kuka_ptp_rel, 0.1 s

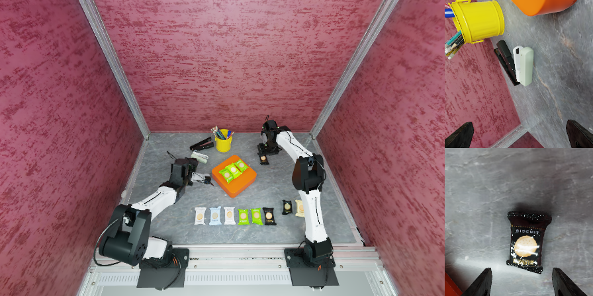R joints 13 139 126 -63 0 4, 515 -187 66, 23 5 -97, 16 -99 -2, 58. L joints -15 79 36 10 -3 98, 383 215 127, 82 -15 -55, -50 27 -82, 91. Camera -131 74 893, 64 -1 -77, -1 -100 1

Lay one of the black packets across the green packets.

R: PTP_REL {A1 0.02, A2 -0.04, A3 -0.09, A4 0.13, A5 0.00, A6 0.02}
R: GRIP(58.8)
L: GRIP(91.8)
